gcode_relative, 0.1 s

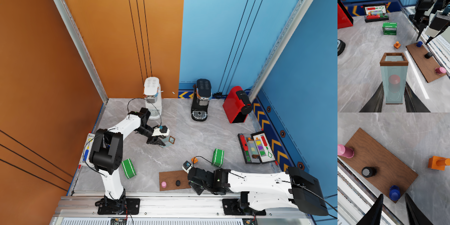R 109 -65 46, 30 31 -90, 71 -70 0, 45. L 299 88 120, -20 -77 -61, -97 25 -1, 37. Camera -123 59 877, 64 1 -76, 1 -100 0

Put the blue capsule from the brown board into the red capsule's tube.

T1 G91 G1 X0.1 Y0.2 Z-2.6
T2 G91 G1 X0.0 Y0.0 Z0.0 A0.0 B0.0 C0.0 S0.0
